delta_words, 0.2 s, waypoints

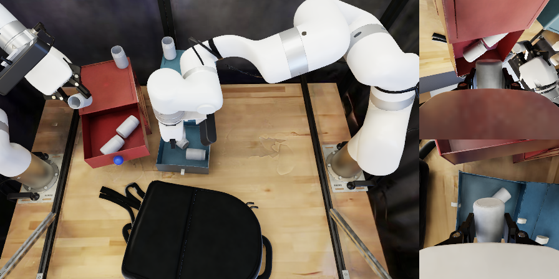R -116 750 383, -8 99 13, -9 -14 99, 40. L -369 653 439, 61 65 -45, 78 -43 44, 40. Camera 946, -1 90 43, 100 1 0

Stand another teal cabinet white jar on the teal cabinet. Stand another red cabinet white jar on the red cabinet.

R left 1 up 34 away 8 tipaway 14 ccw 15 close 40 L left 8 down 4 away 13 tipnear 17 ccw 5 tipright 2 close 40
